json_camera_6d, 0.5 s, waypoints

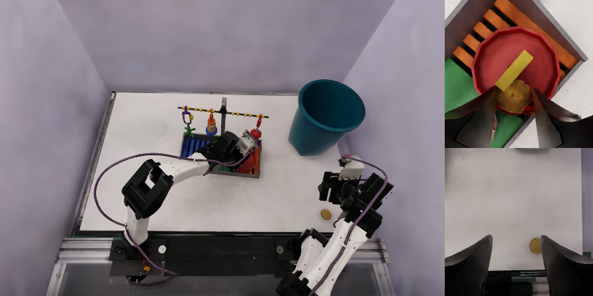R 369 135 836, -1 -34 94, 100 2 1, 57. L 68 50 1031, 60 -4 80, 57 72 -39, 40. Camera 987, 2 -49 -87
{"right": {"position": [0.369, 0.135, 0.836], "rotation": [0.026, -0.940, -0.341, 1.000, 0.023, 0.014], "gripper": 0.057}, "left": {"position": [0.068, 0.050, 1.031], "rotation": [0.559, -0.693, -0.455, 0.573, 0.720, -0.392], "gripper": 0.040}}

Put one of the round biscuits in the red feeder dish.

{"right": {"position": [0.368, 0.135, 0.836], "rotation": [0.026, -0.940, -0.341, 1.000, 0.022, 0.014], "gripper": 0.058}, "left": {"position": [0.070, 0.055, 1.040], "rotation": [0.557, -0.696, -0.453, 0.578, 0.717, -0.390], "gripper": 0.000}}
